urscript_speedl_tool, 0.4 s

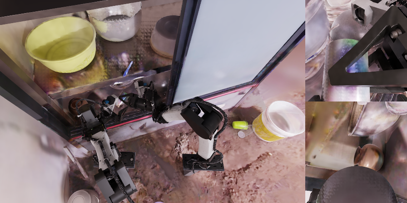R -142 752 443, -94 12 33, 22 93 28, 48. L -151 755 412, 58 25 77, 79 4 -61, 74. Camera 909, 2 87 49, 100 -2 0

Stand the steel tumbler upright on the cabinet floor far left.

speedl(in_tool([0.000, 0.000, 0.000, 0.00, 0.00, 0.00]), a=5) # right
rq_move(149) # right
speedl(in_tool([0.011, 0.024, -0.065, -0.05, 0.06, -0.05]), a=5) # left
rq_move(50) # left
